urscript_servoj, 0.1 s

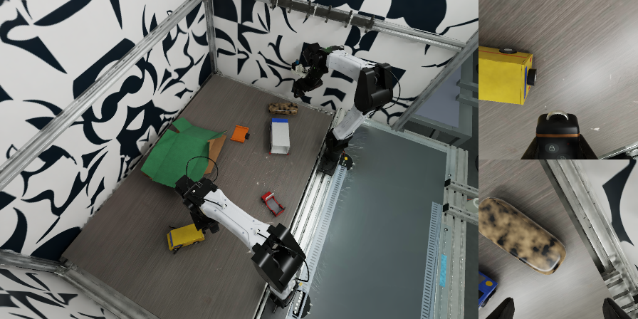R joints -42 83 64 -57 -3 -11, 231 -495 130, 23 -12 -97, -50 -87 -1, 74. L joints -15 101 86 -75 0 22, 309 222 130, -2 1 -100, -60 -80 1, 31. Camera 127 384 944, 22 -45 -87, -90 -44 0
servoj([-0.7277, 1.4474, 1.1215, -0.9954, -0.0554, -0.1993]) # right
rq_move(51) # right
servoj([-0.2690, 1.7635, 1.4954, -1.3133, -0.0029, 0.3892]) # left
rq_move(170) # left

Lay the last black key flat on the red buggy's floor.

rq_move(50) # right
servoj([-0.3777, 1.6719, 1.4391, -1.3135, -0.0048, 0.2517]) # left
rq_move(208) # left
